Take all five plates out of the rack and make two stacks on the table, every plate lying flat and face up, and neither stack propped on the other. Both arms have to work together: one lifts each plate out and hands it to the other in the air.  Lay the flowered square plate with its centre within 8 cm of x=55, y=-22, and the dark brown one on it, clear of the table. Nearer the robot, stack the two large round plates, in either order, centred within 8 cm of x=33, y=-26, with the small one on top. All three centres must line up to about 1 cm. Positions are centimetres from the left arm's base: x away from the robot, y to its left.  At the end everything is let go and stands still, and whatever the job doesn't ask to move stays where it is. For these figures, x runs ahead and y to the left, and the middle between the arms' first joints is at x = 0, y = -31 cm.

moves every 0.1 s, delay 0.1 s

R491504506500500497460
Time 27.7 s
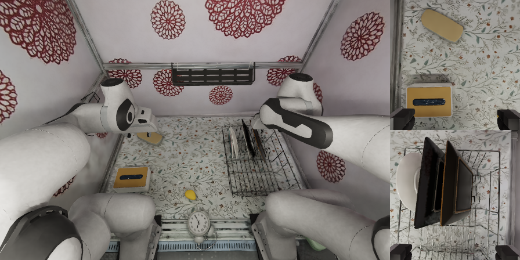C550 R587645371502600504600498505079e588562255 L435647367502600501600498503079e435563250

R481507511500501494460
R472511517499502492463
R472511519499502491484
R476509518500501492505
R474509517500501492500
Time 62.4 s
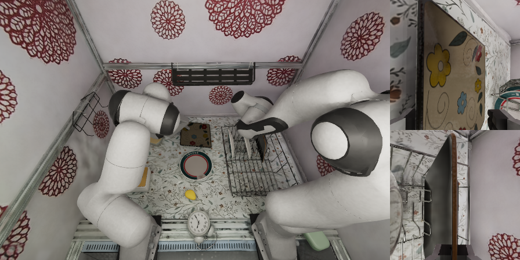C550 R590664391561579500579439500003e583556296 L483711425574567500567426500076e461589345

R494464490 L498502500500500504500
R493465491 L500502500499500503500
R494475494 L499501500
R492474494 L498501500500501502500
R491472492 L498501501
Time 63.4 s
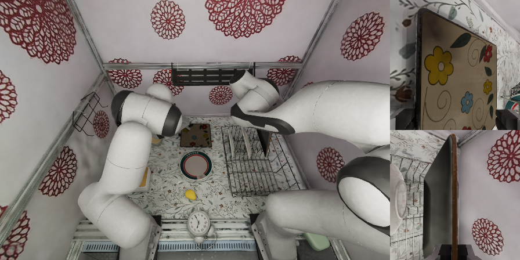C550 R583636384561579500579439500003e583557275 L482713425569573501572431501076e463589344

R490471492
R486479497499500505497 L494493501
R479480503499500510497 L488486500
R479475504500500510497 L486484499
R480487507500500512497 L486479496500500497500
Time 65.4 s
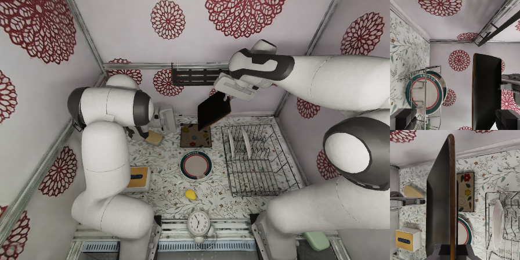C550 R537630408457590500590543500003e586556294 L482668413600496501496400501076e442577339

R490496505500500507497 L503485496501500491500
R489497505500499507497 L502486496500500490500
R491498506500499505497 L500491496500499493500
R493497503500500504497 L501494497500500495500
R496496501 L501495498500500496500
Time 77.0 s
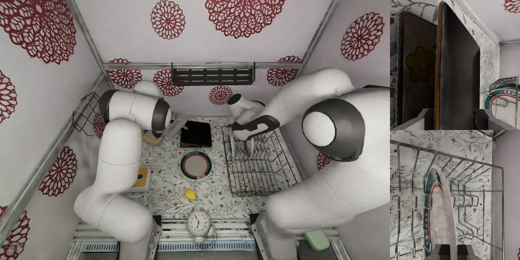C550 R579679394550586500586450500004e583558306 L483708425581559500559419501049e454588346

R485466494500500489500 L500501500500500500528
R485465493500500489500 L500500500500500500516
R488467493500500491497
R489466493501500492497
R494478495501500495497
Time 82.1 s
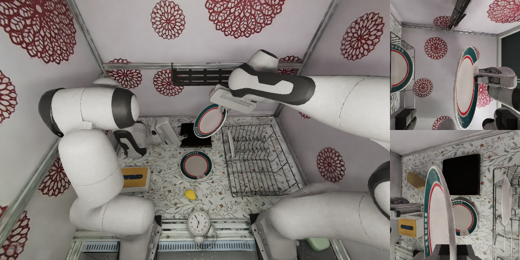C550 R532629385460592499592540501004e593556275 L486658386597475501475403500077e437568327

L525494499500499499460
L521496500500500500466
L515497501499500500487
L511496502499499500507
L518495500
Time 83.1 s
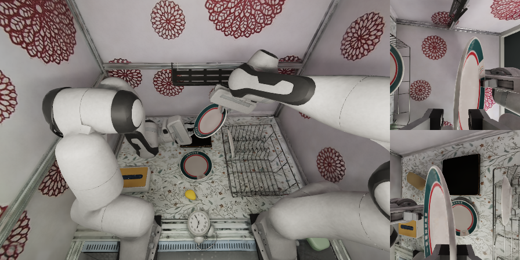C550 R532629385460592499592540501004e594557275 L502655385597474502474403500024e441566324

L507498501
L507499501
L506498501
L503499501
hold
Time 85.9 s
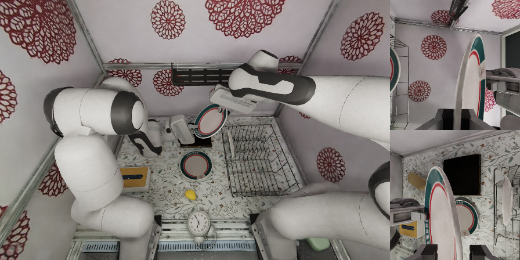C550 R532628386459591500591541501030e593556275 L505654386597474502474403500004e442566324

R515483501500500493500 L491509500
R514500503500500486500 L482518499
R505523506500500481500 L477528497500501504496
R502529507500501481500 L479530495501501509496
R502520505500501488500 L490517496501501508496
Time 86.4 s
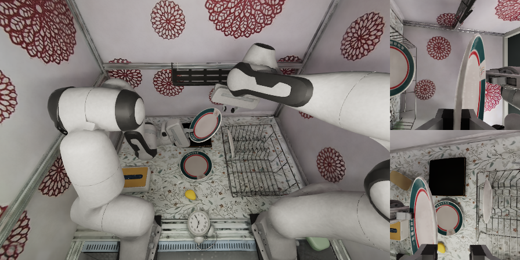C550 R537630387481598500598519501030e591556277 L497664384598481502481402500004e441568327

R503519505501500488500 L494514493500500510496
R506524506501500484500 L494520489500500515496
R502535506500500480500 L492525487500500519496
R501536508500500481500 L492522488500501517496
R504531509501501480500 L493524489499501518496
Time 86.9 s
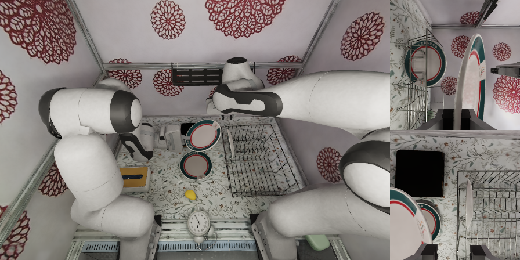C550 R538645390509600500600491502030e585556288 L493674379600507501507400500004e440565322

R504530508501501480500 L492524489499500518496
R502532507501500480500 L492523488500500518496
R503532508501500481500 L492522487500500518496
R504529508501500481500 L493522489500500517496
R502524508500501484500 L494519490500500515496
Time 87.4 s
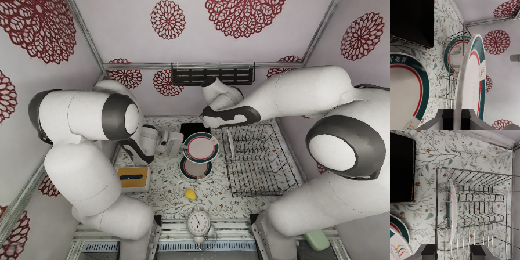C550 R540663393542591501591458502030e578558303 L488687373592539501539408500004e441562316

R501517506501501488500 L496514493500500511496
R501511505501500491500 L496513494500501510496
R502508503501500493500 L496512495500501509496
R501507502500500494500 L496512495500500509496
R501506503500500495500 L497509496500500507496
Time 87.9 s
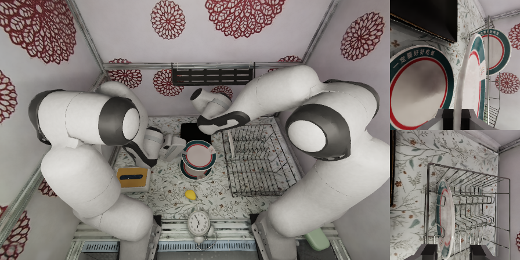C550 R541670394556583500583444502030e573562313 L486694370583555500555417500004e443561313

R500503502501500496500 L498505497500500505496
L498504498500500504496
L498505498500500504496
L498507497500500505496
L498507497500500505496
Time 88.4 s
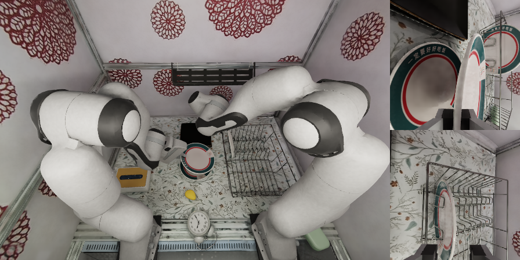C550 R541671395559581501581441502030e572563315 L485697368579562500562421500004e444561313

L499505498500500504496
L500503500
hold
hold
hold
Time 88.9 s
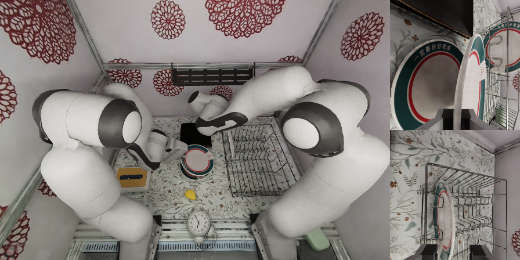C550 R541671395559581501581441501030e572563316 L484698367577564500564423500004e445562314

R506509500 L500509502
R512518500 L500516502499499500496
R515523501 L500519502
R512519501 L501513502499500499496
R506510501 L501506502
R505508500 L500505501
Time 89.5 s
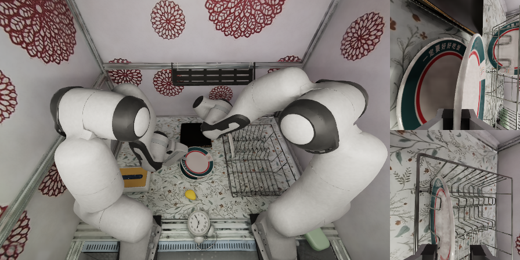C550 R547679395559581501581441501030e573563318 L485705368577564499564423503004e447565320

R506509501500501501500 L500506501
R507509501 L500505501
R503506501 L500503501
R502504500 L500502500
R503505500 L500504500
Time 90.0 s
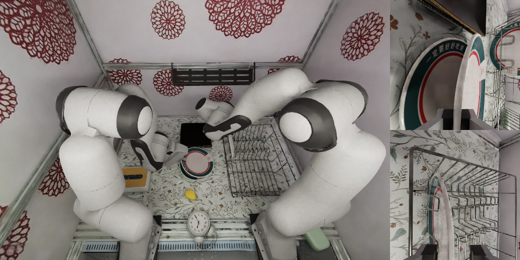C550 R549681395559581500581441501030e573564319 L484707368577564499564423503004e448566323

R505507500 L500506500
R505508501500500501500 L499506500
R503505501 L500503500
R501502501
hold
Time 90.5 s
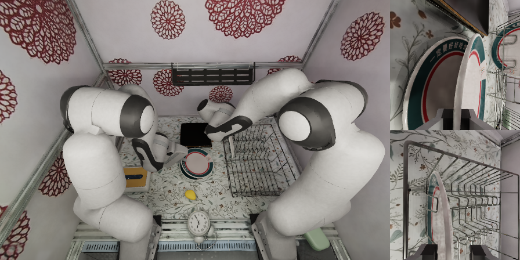C550 R551684395558581500581442501030e573564320 L484709368577564499564423503004e448567324

hold
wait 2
R500501500500500501470 L499501500500500500540
R500501500500500501470 L499501500500500500540
R500489497500500500486 L500501500500500500540
R500476495 L500501500500500500534
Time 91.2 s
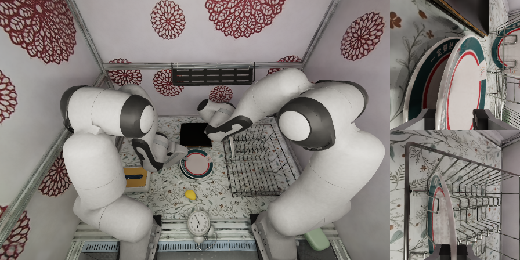C550 R551683395557582500582443501003e574563317 L484709368577564499564423502049e448567324

R499464493 L500501500500500500518
R499462492 L499501500500500500509
R500466492
R499467492
R498465491500500502497 L493496500
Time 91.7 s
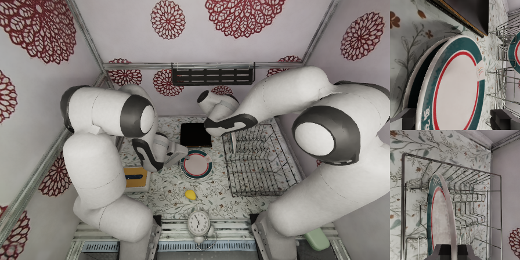C550 R550666392558582501582442501003e577559306 L484709368577564499564423502066e447567324

R497464489 L486491500
R498467489499500503497 L483487499
R497460486499500504497 L485477501500500496500
R495451484500500505497 L487471503500501493500
R492450485500500510497 L493467507500500488500
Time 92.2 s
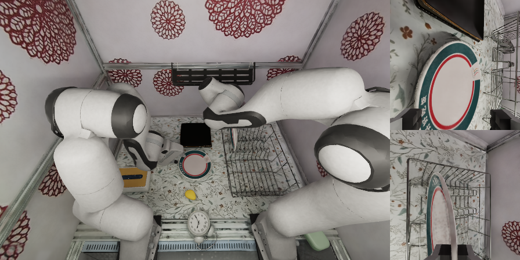C550 R549646386552585501585448501003e581556293 L477701370580560500560420502066e443564320

R489461488499500515497 L501468508499500483500
R490482497499500518497 L509469509500501481500
R491493501500500519497 L507470511500501482500
R489498501500500519497 L506469512500500482500
R490497501500500519497 L507469510500501482500
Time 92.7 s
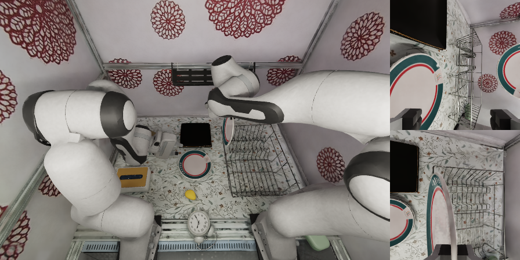C550 R543636383523597500597477501003e586556281 L480684375595531501531405502066e438563318

R489495501500500519497 L507469511501501482500
R489495501500500519497 L507470512501500482500
R489495500500500519497 L507470511500500482500
R489495501500500518497 L506471510500500482500
R494497501500500511497 L504482507500500489500
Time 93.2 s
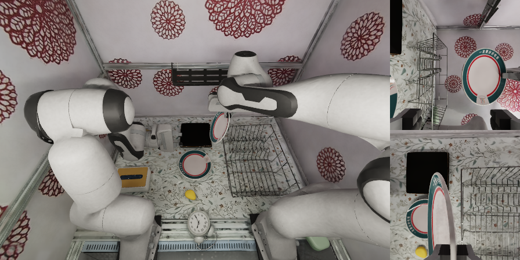C550 R537633384489599499599511500003e590556277 L483668381600498501498400500066e436565322

R494497501501500509497 L504486506500500491500
R492496501501500511497 L505483505500501490500
R493495500500500512497 L505481506500501490500
R497497500500500508497 L502489505500500493500
R495496501500500508497 L503490503500500494500
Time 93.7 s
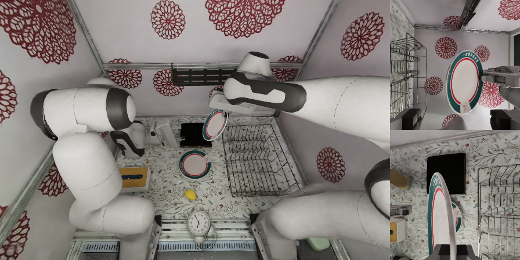C550 R535633385473596499596527500003e593556276 L485661384599483501483401500066e436566325

R494496500501500509497 L503491502500501495500
R495496500501500508497 L502491503500501495500
R496497500501500507497 L502492503500500496500
R495497500500500507497 L502493502499500496500
R495496502500500509497 L502496500
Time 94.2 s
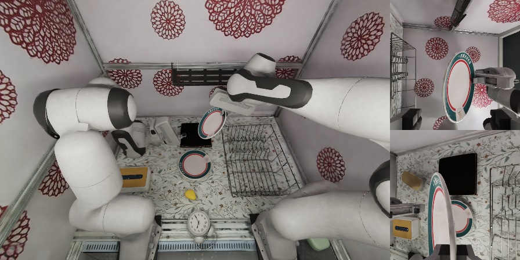C550 R532632385460592500592540500003e594556276 L486657386597475501475403500066e435567326

R494495501500500511497 L501498500
R495496501500500508497
R498498500
R499498500
R499498500
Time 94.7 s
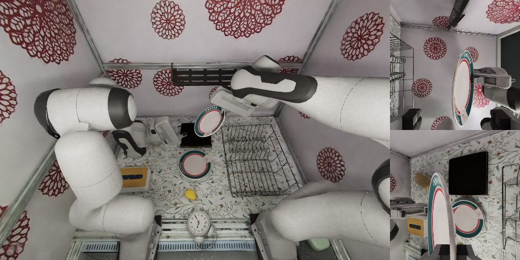C550 R531631385452587499587548500003e595556277 L486657386597474501474403500066e435567326

R499498500
R499498500
hold
hold
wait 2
L512497499500500500460
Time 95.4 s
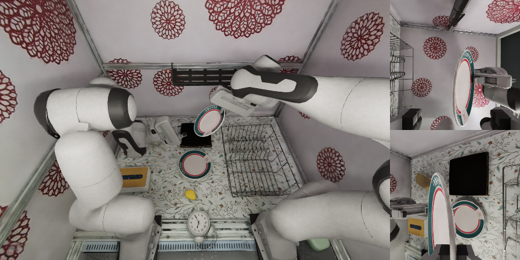C550 R530631385451587500587549500003e596557276 L486656386597474501474403500066e436567326

L524495499501500500460
L521497500500499500476
L517498500
L513498501500499500511
L518496500
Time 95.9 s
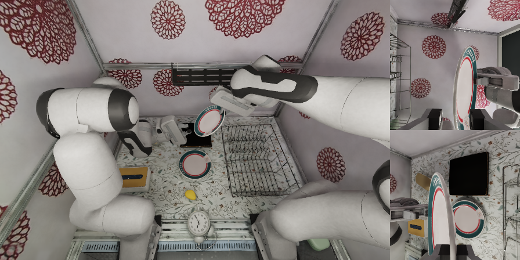C550 R530631385451587500587549500003e596557276 L495654385596474500474404500026e438566324

L514497501
L509498501
L507499501
L509498500
L509498500
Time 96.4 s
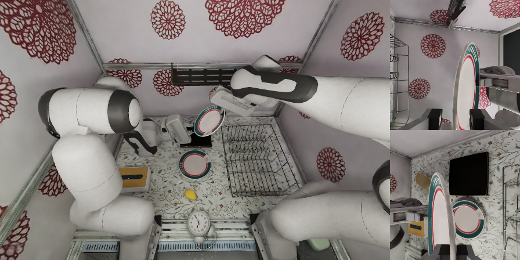C550 R530631385451587500587549500003e596557276 L500653385597474500474403500026e440566323

L508498500
L508499500
L507499501
L504500501
hold
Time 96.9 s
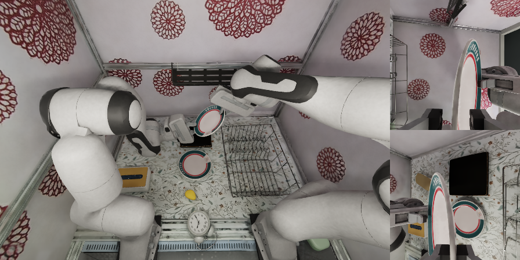C550 R530631385451587500587549500003e596557276 L504652385597474500474403500026e441565322

hold
hold
L500501500500499500474
L500500500500499500474
L500500500500499500490
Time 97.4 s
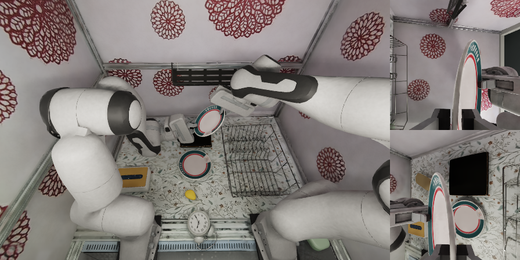C550 R530631385451587500587549500003e595557276 L504652385597474501474403500003e441565322

hold
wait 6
R501500500500500499537
R501500500500500499537
R500500500500500500530
R500500499500500500508
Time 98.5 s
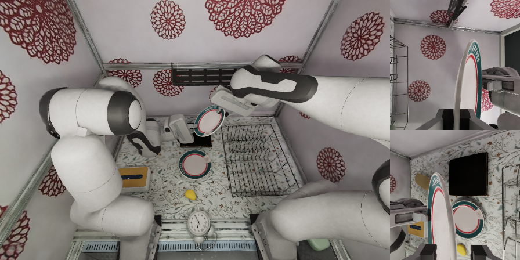C550 R531630385452588500588548500041e595557276 L504653385597474502474403499004e441565322

hold
hold
hold
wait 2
R505491500
R510482500
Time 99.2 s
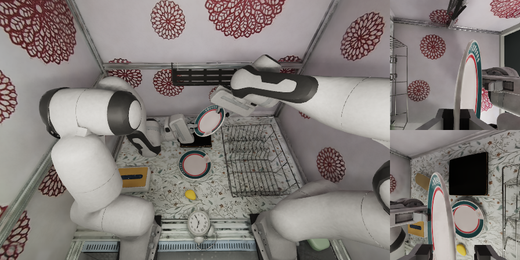C550 R531630385452588500588548500039e596557275 L504652385597474501474403499004e440566323

R519474500 L491510499
R524474500 L481520499
R530484501 L478528496500501505497
R533491501 L482528494500501509497
R530497501 L490520493501501510497
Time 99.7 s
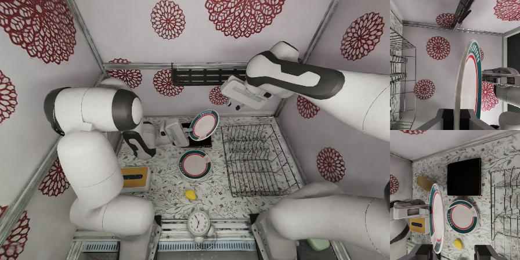C550 R544620386452588500588548500039e599558270 L496662384598481501481402500004e439567326

R525496500 L491521490500501513497
R523496499 L491526487500501517497
R515498500 L492527486500500520497
R505499500 L493526485500500519497
R497500501 L492528485500501520497
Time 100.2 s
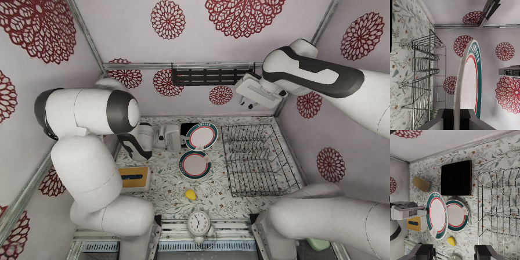C550 R554618385452588500588548500039e600559268 L491675379599511501511401500004e439564321

R498500501 L491527486500501519497
L490527487500500519497
L492525487500500518497
L496516491500501512497
L497511493500501509497
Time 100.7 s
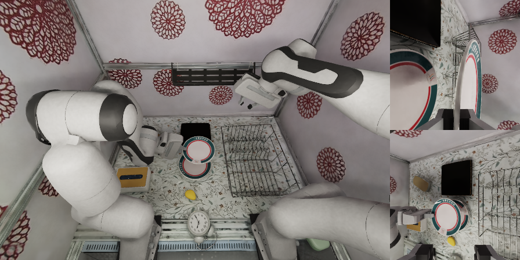C550 R554618385452588500588548500039e600559268 L487688372591541501541409500004e441562315

L494513494500500509497
L494515492500500510497
L498510494500501508497
L499506497500501505497
L498505497500500504497
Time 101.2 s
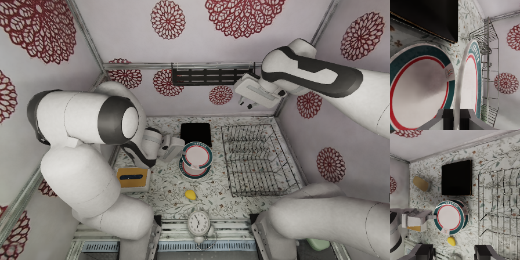C550 R553618385452588500588548500039e600559268 L485694370585553501553415501004e442561314

L497506496500500504497
L497507496500500505497
L499506497500501505497
L498507497500501505497
L499505498500501503497
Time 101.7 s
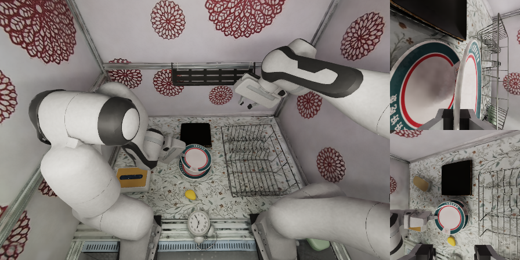C550 R553618385452588500588548500039e600559268 L484697368581559500559419501004e443561314

L500502499
L500501500
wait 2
L500509500
L500516501
L501518502
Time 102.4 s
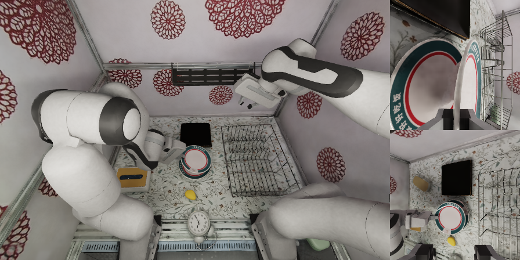C550 R553618385452588500588548500039e600559268 L484700368580560500560420501004e443562315

L502510502
L501505501
L500506500
L500509500
L500507501
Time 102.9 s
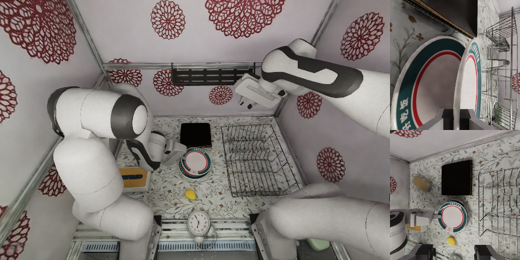C550 R553618385452588500588548500039e600559268 L484705368580560500560420501004e445565321

L500505502
L500506501
L500508500
L500505500
hold
